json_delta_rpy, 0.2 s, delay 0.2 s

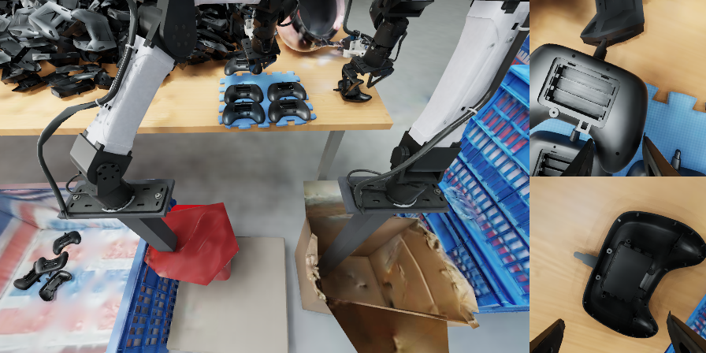R 360 -307 47, 18 7 -98, 39 -92 1, 91. L 454 3 65, 45 14 -88, 35 -94 3, 42. Camera -249 -3 418, 59 -2 -81, -2 -100 1

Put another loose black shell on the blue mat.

{"right": {"position": {"x": 1.0, "y": -3.2, "z": 2.7}, "rotation": {"roll": -1.0, "pitch": -0.1, "yaw": -0.3}, "grip": 1.00}, "left": {"position": {"x": -0.5, "y": 0.1, "z": -2.1}, "rotation": {"roll": 0.4, "pitch": 0.2, "yaw": -0.2}, "grip": 0.39}}
